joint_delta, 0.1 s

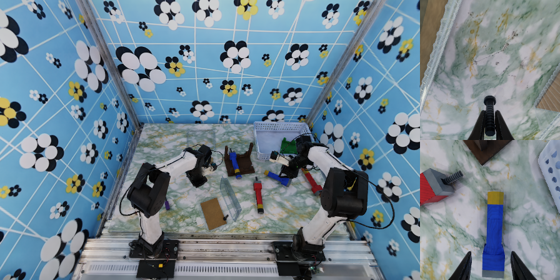R joints -7 102 72 -57 -17 -69, 336 -299 82, 10 28 -95, 88 -47 -4, 46. L joints -31 105 72 -58 1 24, 282 138 55, 0 0 -100, -82 -57 0, 9. Camera -124 65 896, 64 1 -77, 1 -100 0

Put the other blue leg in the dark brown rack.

R526509495531542540499 L500500500500500500491
